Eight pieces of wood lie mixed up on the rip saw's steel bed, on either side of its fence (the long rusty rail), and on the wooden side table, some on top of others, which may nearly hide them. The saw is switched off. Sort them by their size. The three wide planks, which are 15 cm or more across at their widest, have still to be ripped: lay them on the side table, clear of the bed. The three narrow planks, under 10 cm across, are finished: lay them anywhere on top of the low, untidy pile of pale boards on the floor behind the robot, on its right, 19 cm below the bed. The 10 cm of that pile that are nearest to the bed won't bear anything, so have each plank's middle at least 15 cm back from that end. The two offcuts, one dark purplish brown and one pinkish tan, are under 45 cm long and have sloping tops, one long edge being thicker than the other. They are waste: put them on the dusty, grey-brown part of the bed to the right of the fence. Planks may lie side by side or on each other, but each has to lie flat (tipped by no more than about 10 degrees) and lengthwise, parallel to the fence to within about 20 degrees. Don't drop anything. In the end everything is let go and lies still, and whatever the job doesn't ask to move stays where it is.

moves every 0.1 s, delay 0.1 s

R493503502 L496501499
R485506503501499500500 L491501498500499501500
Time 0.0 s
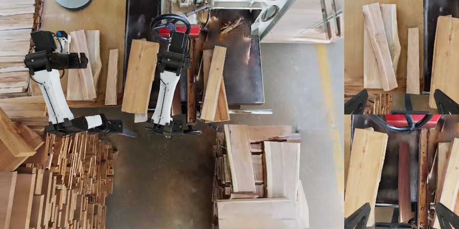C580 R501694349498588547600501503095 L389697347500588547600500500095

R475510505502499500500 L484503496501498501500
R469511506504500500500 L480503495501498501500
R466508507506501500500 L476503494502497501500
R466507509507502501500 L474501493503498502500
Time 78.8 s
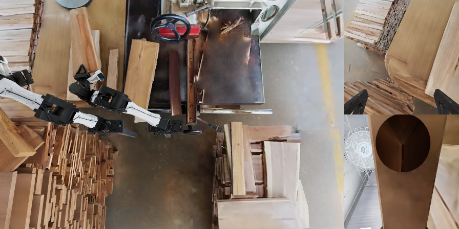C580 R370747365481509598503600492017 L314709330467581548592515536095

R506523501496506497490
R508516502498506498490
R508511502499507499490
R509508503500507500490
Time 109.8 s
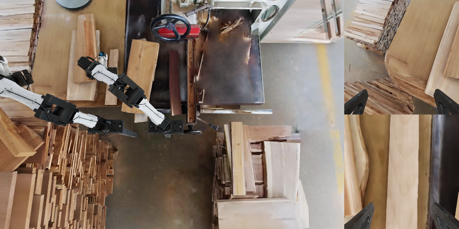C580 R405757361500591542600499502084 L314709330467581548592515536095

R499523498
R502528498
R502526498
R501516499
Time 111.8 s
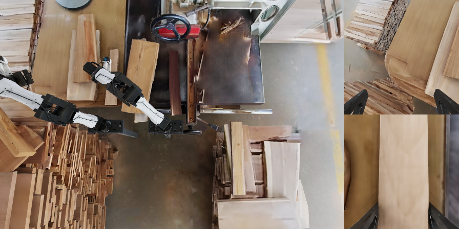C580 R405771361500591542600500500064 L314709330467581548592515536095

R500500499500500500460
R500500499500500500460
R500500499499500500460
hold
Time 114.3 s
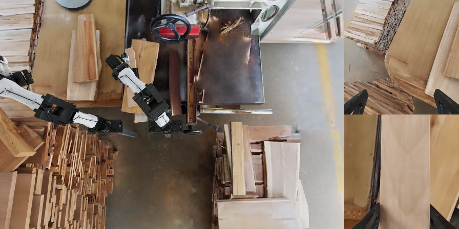C580 R442749353499594535599495516064 L314709330467581548592515536095

R531478506507483507490
R531480506507484507490
R530481506507485507490
R530482506508486506490
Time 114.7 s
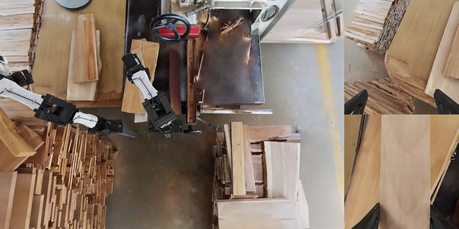C580 R456749352494594534597498525064 L314709330467581548592515536095

R531482505508487506490
R531483506508487506490
R532483506508488506490
R532484505508488505490
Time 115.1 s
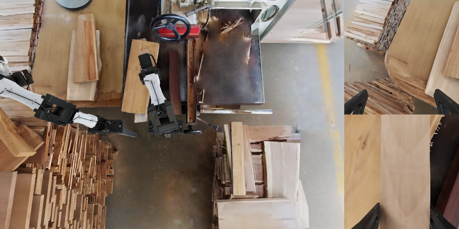C580 R470749351491594533596499529064 L314709330467581548592515536095

R533485504508488505490
R532486503508488504490
R533486503508488504490
R532487502508488504490
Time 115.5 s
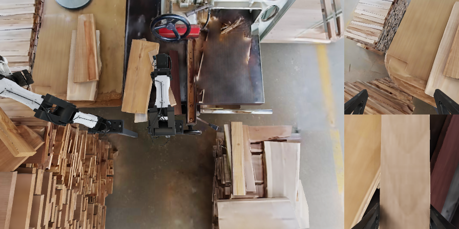C580 R485749350489594533595500531064 L314709330467581548592515536095

R533486503508488504490
R533487504508489503490
R533487507508490503490
R533487510508491503490
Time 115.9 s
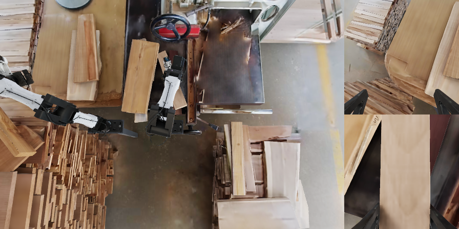C580 R500750347487594532594502533064 L314709330467581548592515536095

R535484515510493503490
R537481518511494502490
R538481519511495502490
R539482518511495501490
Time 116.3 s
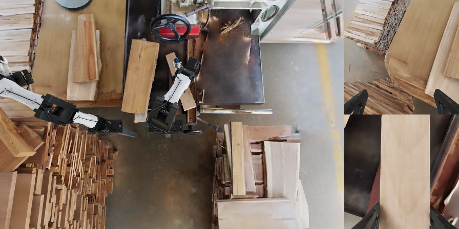C580 R512751347486594532595503532064 L314709330467581548592515536095

R540483517510496501490
R540483516510496501490
R540483517510497501490
R541483517510497501490
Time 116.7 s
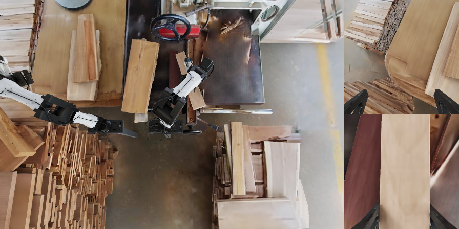C580 R528752349487594533596503529064 L314709330467581548592515536095

R541483517510498501490
R541484519510499501490
R541485521510500500490
R540485522509501500490
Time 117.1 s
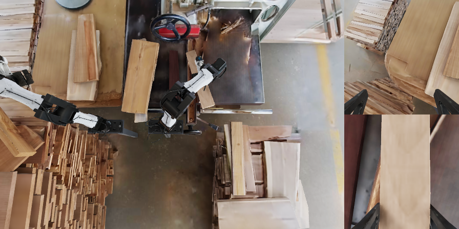C580 R541752351488593534597503526064 L314709330467581548592515536095

R541486523509502500490
R542486524509503500490
R542486524509504500490
R543486523509505500490
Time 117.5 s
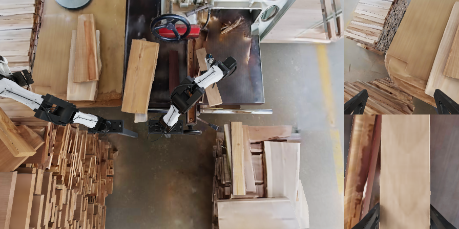C580 R555754355491593535598502521064 L314709330467581548592515536095

R543486523509506500490
R543486522508506501490
R544486522508506501490
R544487521508507501490
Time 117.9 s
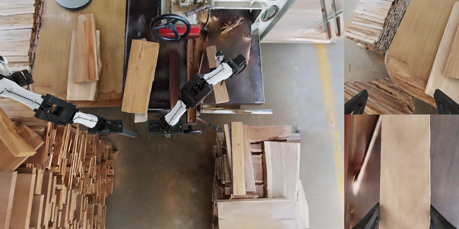C580 R568756360494593536599501514064 L314709330467581548592515536095

R543487520508507501490
R540493519507507501490
R535498518507506501490
R529501515506506501490
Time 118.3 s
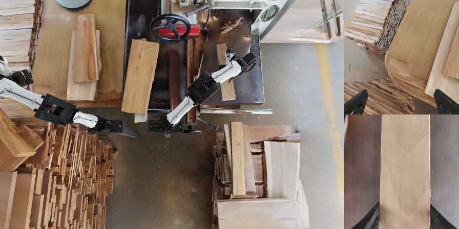C580 R582758365496593537600501506064 L314709330467581548592515536095

R520496511506504500490
R516495510507503499490
R514493509507502498490
R515494509507502498490
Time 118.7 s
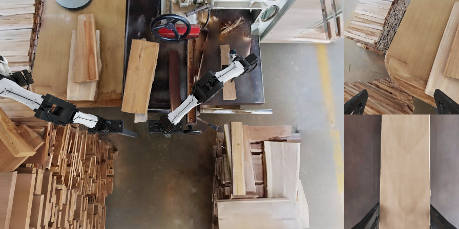C580 R586764366496593537600504502064 L314709330467581548592515536095

R516496510507501497490
R514493509507501497490
R512494507506501498490
R511495505506501498490
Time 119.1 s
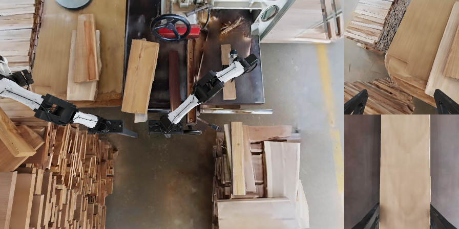C580 R588766368497592538600503501064 L314709330467581548592515536095

R510498505505501499490
R510499504505501499490
R508500503505501499490
R507500502504501500490
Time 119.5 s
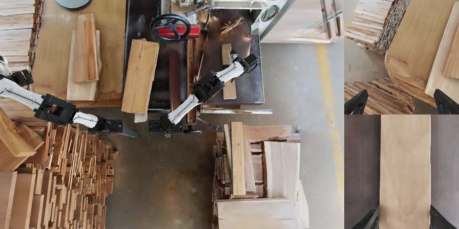C580 R589767369498592540600501501064 L314709330467581548592515536095

R506499500504501500490
R505498500503501500490
R505497499503501501490
R504497499
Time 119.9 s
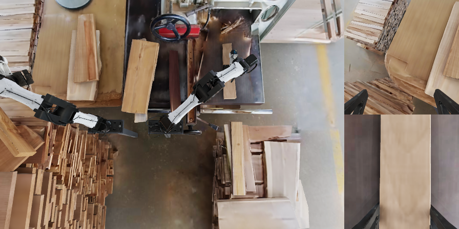C580 R589768369499592540600501501064 L314709330467581548592515536095

R504497499
R504497499
R504497499
R504497499
R503497501
R500497503
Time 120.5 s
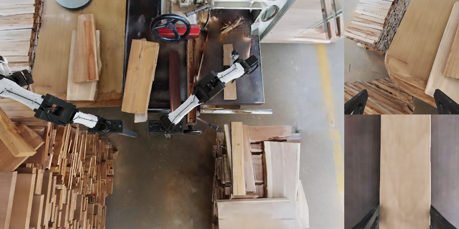C580 R591768368499591541600502499064 L314709330467581548592515536095

R499497505
R498497505
R498497505
R499497504
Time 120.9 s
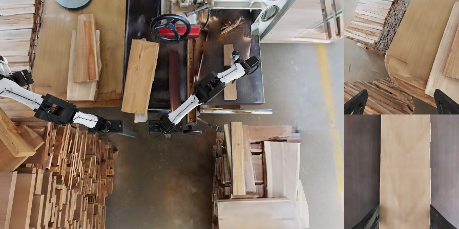C580 R591768368499591541600502499064 L314709330467581548592515536095

R498497504
R499497504
R499498504
R500497503
R500498503
R500498502
R501499501
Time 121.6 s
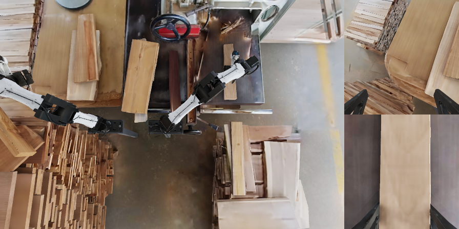C580 R591768368498591542600502499064 L314709330467581548592515536095

hold
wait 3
R501499501501499499531
R501499501500499499531
R501499500500500499528
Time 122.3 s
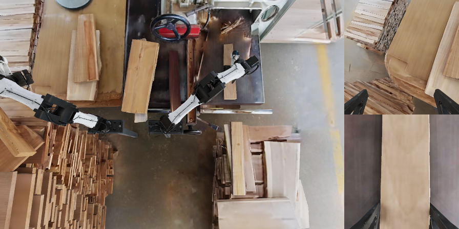C580 R591767369498590544600503499079 L314709330467581548592515536095

R501502496497500499500
R500503493496501499500
R500503493496501499500
R500503493496501499500
R500503494496501499500
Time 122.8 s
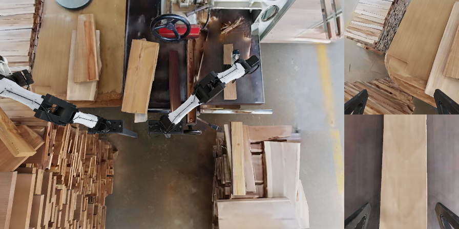C580 R591766370498589545600502500094 L314709330467581548592515536095

R499503495497500500500
R498502496
R498501497
R498501498
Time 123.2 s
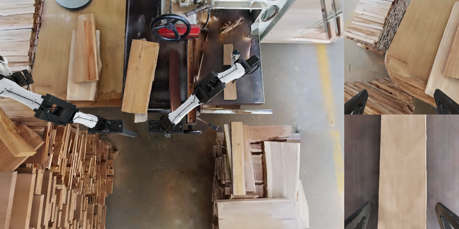C580 R591767369499590543600501500094 L314709330467581548592515536095

hold
hold
hold
hold
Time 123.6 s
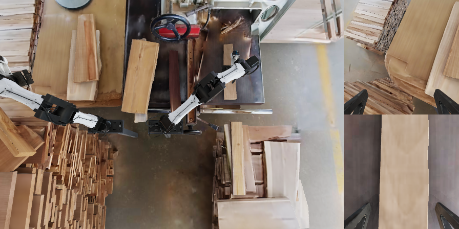C580 R591767368499591542600502500094 L314709330467581548592515536095

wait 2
R500490500
R500482499
R500469497
R502455497
R502444498503500497500
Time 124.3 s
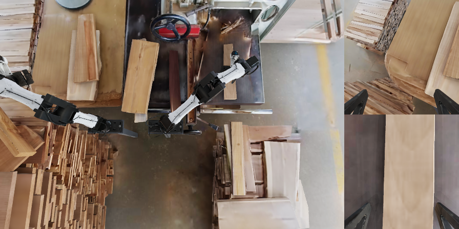C580 R589767367496591541600504500094 L314709330467581548592515536095

R501437497503500496500
R492444494503500497500
R484455492502500498500
R472471490
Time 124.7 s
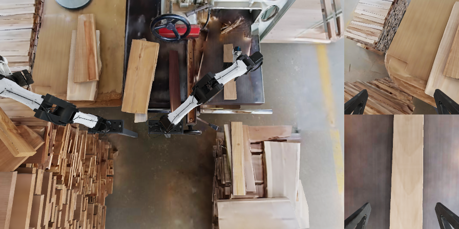C580 R589753366498591542600502500094 L314709330467581548592515536095

R463484490
R460492492501500499500
R461491498503499497500
R464490501504500495500
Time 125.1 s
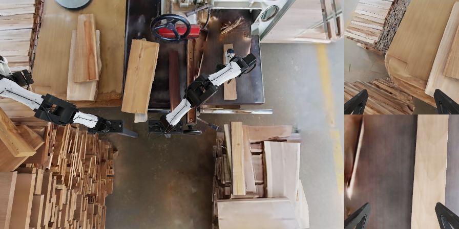C580 R572751360493592539600507502094 L314709330467581548592515536095

R467488500505501494500
R468489500505501494500
R468490500504501495500
R467491500504502496500
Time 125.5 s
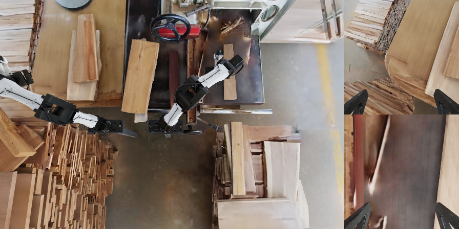C580 R560750358494592540600505504094 L314709330467581548592515536095

R466492499504502496500
R465493498503502496496
R465493498503502496500
R466493499503502497500
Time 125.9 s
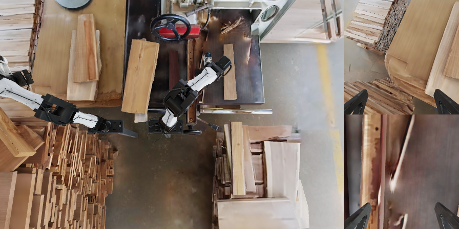C580 R544750355494592540600504506091 L314709330467581548592515536095

R466494498503502497500
R465495498503503498500
R464496497503503498500
R464496497503503498500
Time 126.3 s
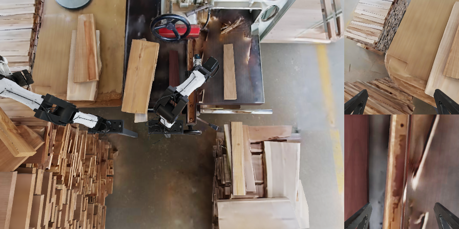C580 R532750353494592540600503508091 L314709330467581548592515536095

R465496497503503498500
R465497498503504498500
R468498499503504498500
R479498502503505498500
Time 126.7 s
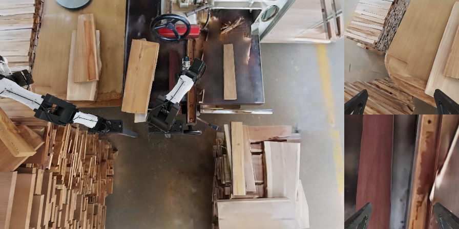C580 R516751349493592540599503510091 L314709330467581548592515536095

R485499503503505498500
R488499505503505498500
R486500504503504499500
R488498505504504499500
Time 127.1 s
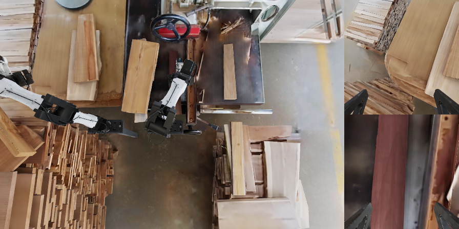C580 R510752349494592539599502510091 L314709330467581548592515536095

R494497506504504499500
R496497506504504498500
R496497507503504498500
R495498506503503498500
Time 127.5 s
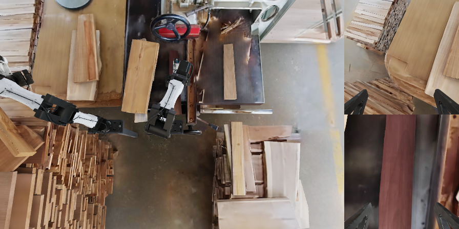C580 R506753348494592540600502509091 L314709330467581548592515536095

R495497506503503499500
R495497506504503499500
R496497506504503499500
R499496507504503499500
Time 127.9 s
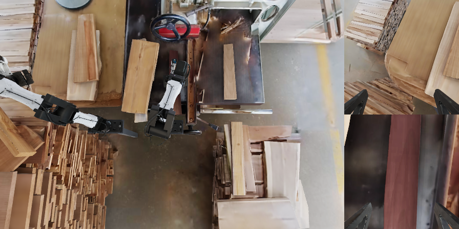C580 R503754348494592539600502509091 L314709330467581548592515536095

R502496507504503499500
R503495507504503498500
R502495507504502498500
R502495507503502498500
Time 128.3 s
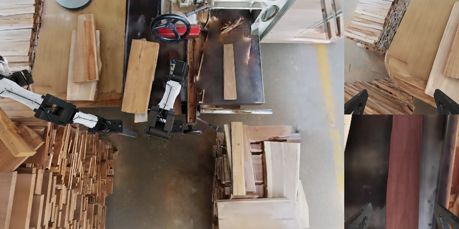C580 R503754348495592540600502508091 L314709330467581548592515536095

R502496506503502499500
R502497504
R501498503
R501498502
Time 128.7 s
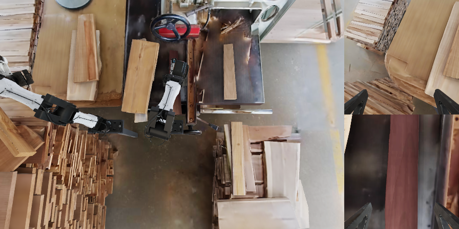C580 R503753349497591542600501506091 L314709330467581548592515536095

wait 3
R500506501
R500512502
R500521501
R499529500
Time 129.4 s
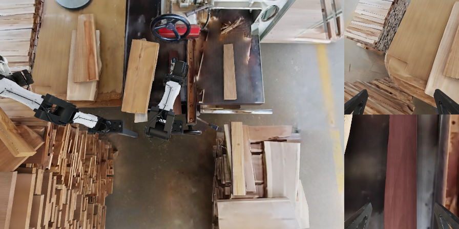C580 R504754350497590544600500506091 L314709330467581548592515536095

R499525499
R500522501
R500518503
R500520501
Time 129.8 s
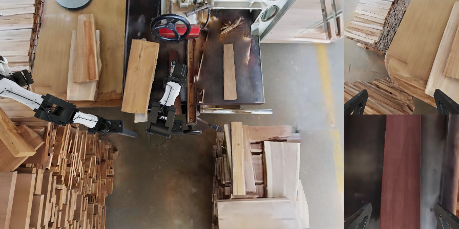C580 R504760350497590543600500506091 L314709330467581548592515536095

R499518500
R499515500
R499514500
R499515499
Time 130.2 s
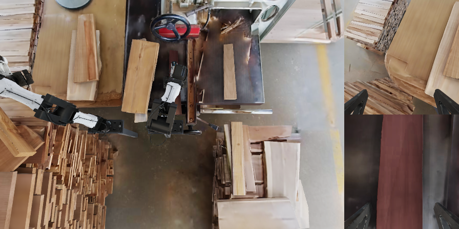C580 R504764350497590544600500505091 L314709330467581548592515536095

R499516497
R499516497
R499514498
R499512497
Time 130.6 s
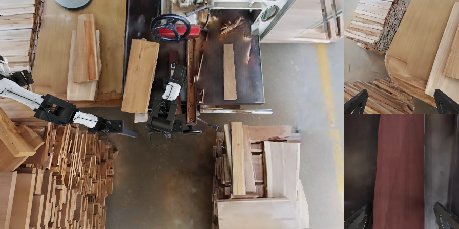C580 R504766350498590544600500505091 L314709330467581548592515536095

R499509497
R499508497
R499507496
R498508496
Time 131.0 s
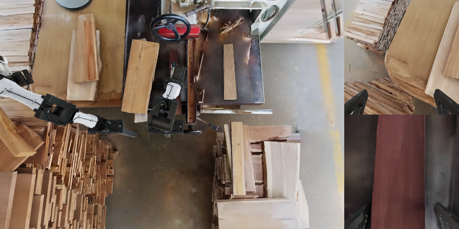C580 R504767351498590544600500505091 L314709330467581548592515536095

R498507495
R499505497498501501460
R499502499499501500460
R500500500500501500460
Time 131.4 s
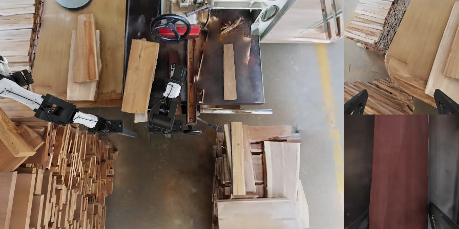C580 R504769350497590542600501505068 L314709330467581548592515536095

R500500500500501500460
R500500500500500500460
R500500500500500500460
hold
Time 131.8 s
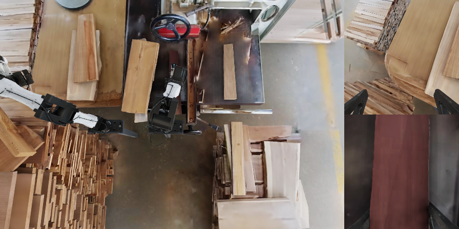C580 R504769350497590542600501505069 L314709330467581548592515536095

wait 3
R500492500
R499485500
R499472500
R499460501
R500450504
R501444508503500499490
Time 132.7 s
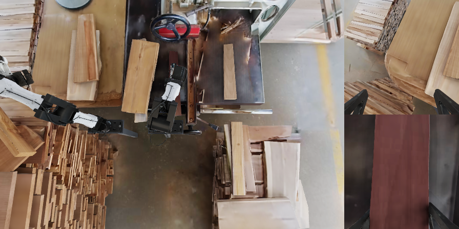C580 R503765348497592539600501505069 L314709330467581548592515536095

R507448507504500499490
R512455505
R522467503
R531474504
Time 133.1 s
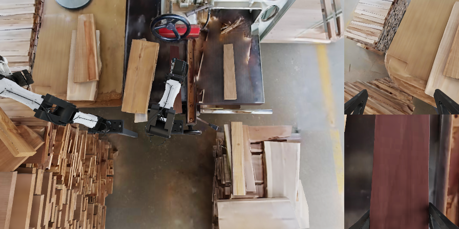C580 R505753349498592540600501503069 L314709330467581548592515536095

R537480507504497500490
R538484510504496500490
R539486512505494500490
R539486513506494500490
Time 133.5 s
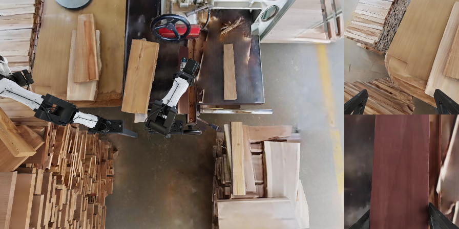C580 R517752348500593537600501498069 L314709330467581548592515536095

R540484514507493500490
R540484514507493500490
R540485515507493499490
R540486516507494499490
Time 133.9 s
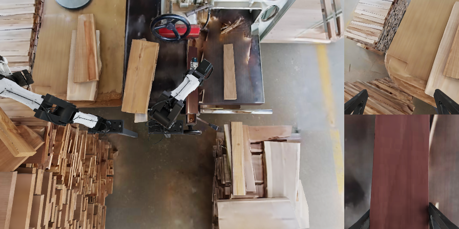C580 R533752349499593537600502497069 L314709330467581548592515536095

R538488519507494499490
R538490522507495500490
R536493526507495500490
R535495529507496500490
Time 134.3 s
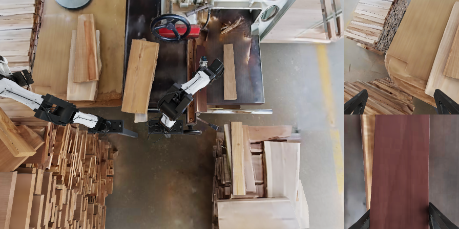C580 R544754351499593537600502498069 L314709330467581548592515536095

R534496531507496499490
R535496533507497499490
R535498533508497498490
R534500530508497498490
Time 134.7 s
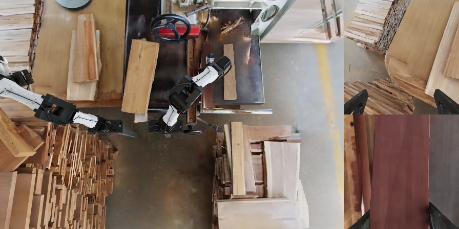C580 R554759358498593536600503498069 L314709330467581548592515536095

R524496523507497499490
R519497519507497499490
R516497518507497499490
R516499517508497498490
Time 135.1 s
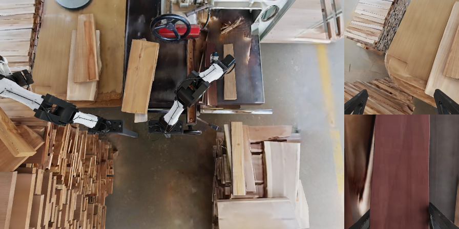C580 R560764362498593536600503497069 L314709330467581548592515536095

R514495515508497498490
R512495513507498498490
R510495511506498499490
R509497510506498499490
